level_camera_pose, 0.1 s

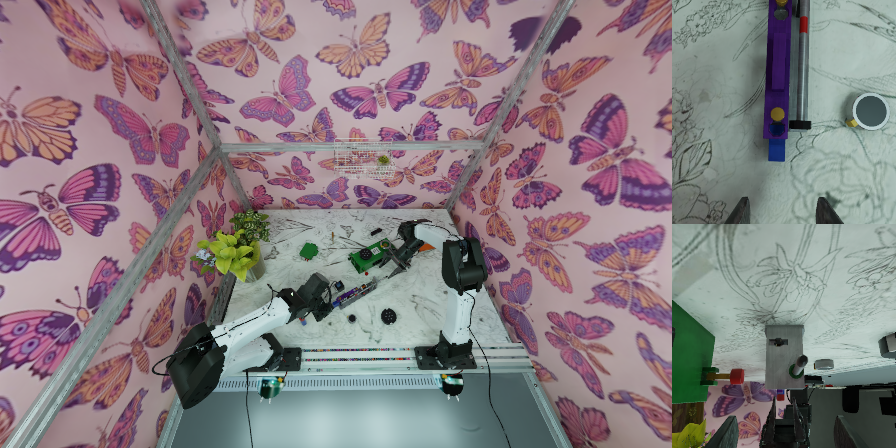R 208 804 420, -61 71 -36, 50 -1 -86, 57. L -31 814 284, 43 87 26, 52 0 -85, 37. Camera 889, 0 76 65, 100 0 0
R552701355439571464550499414057 L492704321543587526552500415037

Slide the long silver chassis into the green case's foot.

R552701355439571464550499414058 L493705322543587526552500415038
